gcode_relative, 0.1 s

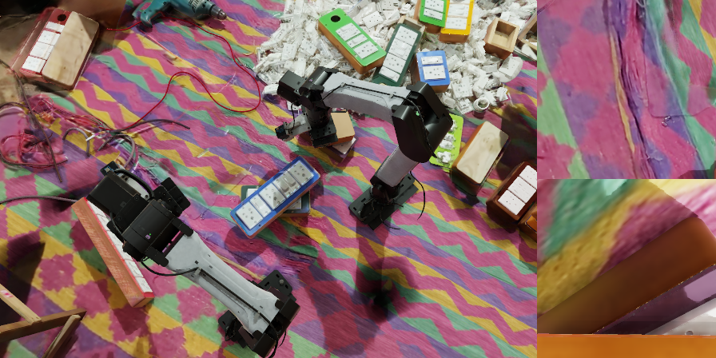R 237 -201 73, -7 -16 -98, 90 -43 0, 82. L 273 270 298, 46 -2 -89, -1 -100 2, 95. Camera -26 212 1073, 24 -20 -95, -65 -76 0

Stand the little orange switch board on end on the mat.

T1 G91 G1 X-3.9 Y-0.5 Z8.6 A0.0 B1.0 C-0.4 S40.3
